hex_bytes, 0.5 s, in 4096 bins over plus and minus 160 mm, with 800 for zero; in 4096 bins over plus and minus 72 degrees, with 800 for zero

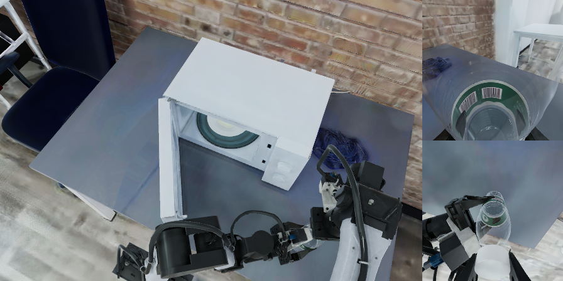R 266 719 162, 2 100 8, 100 -2 -5, 33. L 269 858 171, 96 16 21, 21 2 -98, 55. Camera 971, 0 87 49, 100 0 0

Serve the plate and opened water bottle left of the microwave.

7FA8048007F77FC10DFFF7F47FF8058027FD807D9E
